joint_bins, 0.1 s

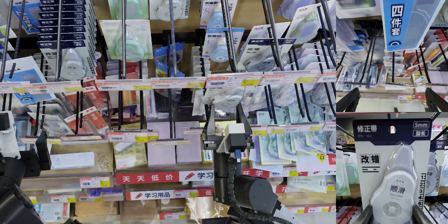R joints 57 36 45 23 55 -26, 214 -155 460, 95 -5 31, -4 -100 -3, 51. L joints 41 59 103 -86 33 26, 193 276 411, 83 1 -56, 0 -100 -1, 93. Camera -83 -15 1213, 36 -3 -93, -8 -100 0

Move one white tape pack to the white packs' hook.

136 139 128 147 133 120 90 128 128 128 128 128 128 255
